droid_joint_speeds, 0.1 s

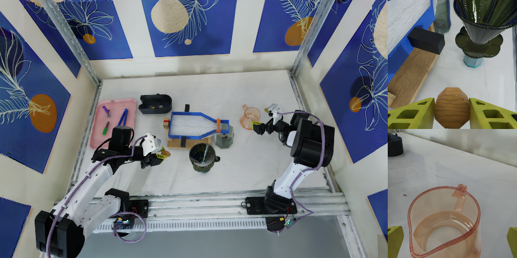R joints -23 103 35 36 -61 -29, 391 -312 88, 72 64 -25, 67 -74 2, 92. L joints -16 51 33 -33 46 43, 183 125 155, 22 -81 -54, -97 -26 0, 28. Camera -177 -33 935, 52 4 -86, -1 -100 -5

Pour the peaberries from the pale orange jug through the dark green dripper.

[-0.24, -0.46, 0.15, -1.02, -0.19, -0.43, 0.00, 0.00, 0.00, 0.00, 0.00, 0.00, 0.00, 0.83]
